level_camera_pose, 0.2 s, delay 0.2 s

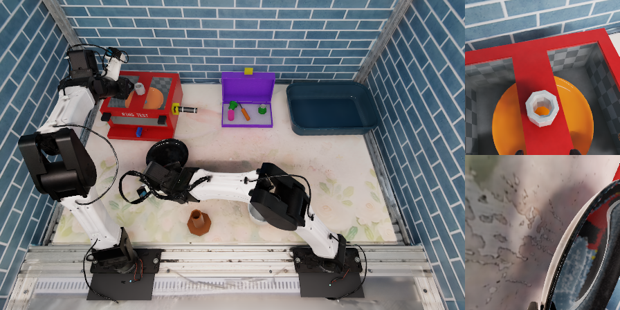R -193 767 387, -27 71 65, -34 -70 63, 4. L -359 629 655, 21 64 74, 96 0 -27, 29. Camera 833, 1 86 51, 100 -1 0
R452692347473571565466430563004 L410657414521564574596500473029

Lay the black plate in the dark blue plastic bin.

R466680351482566573483425564000 L413657412523564574596500471030
